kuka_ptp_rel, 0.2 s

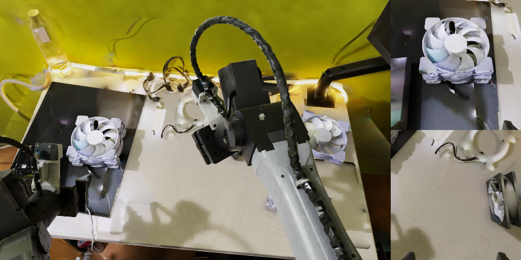R joints 38 116 115 -61 -9 -15, 375 105 201, 27 41 -87, 82 -57 -1, 65. L joints 52 40 24 -26 25 22, 202 364 127, 75 27 -61, 33 -94 0, 79. Camera 71 11 754, 48 21 -85, 41 -91 0

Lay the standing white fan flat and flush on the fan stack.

R: PTP_REL {A1 -3.15, A2 -1.46, A3 -1.32, A4 -2.81, A5 -1.28, A6 -8.23}
L: PTP_REL {A1 0.19, A2 -0.18, A3 0.10, A4 -0.36, A5 0.04, A6 0.17}
L: GRIP(80.1)
